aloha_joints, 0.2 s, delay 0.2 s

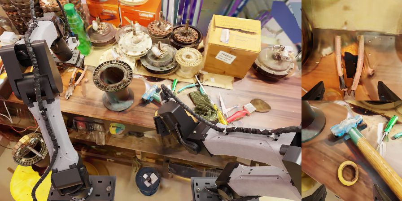R joints 49 72 23 3 21 20, 244 -40 56, 70 26 -67, 35 -94 0, 67. L joints 15 129 111 -61 4 22, 472 348 67, 21 -2 -98, -12 -99 -1, 76. Camera -102 11 686, 55 0 -84, 1 -100 1
[0.269, 2.254, 1.940, -1.056, 0.072, 0.387, 0.82, 0.862, 1.254, 0.394, 0.060, 0.364, 0.351, 0.72]

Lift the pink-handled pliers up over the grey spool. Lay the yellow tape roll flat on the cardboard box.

[0.268, 2.307, 1.914, -0.984, 0.075, 0.384, 0.82, 0.823, 1.431, 0.413, 0.233, 0.329, 0.316, 0.74]
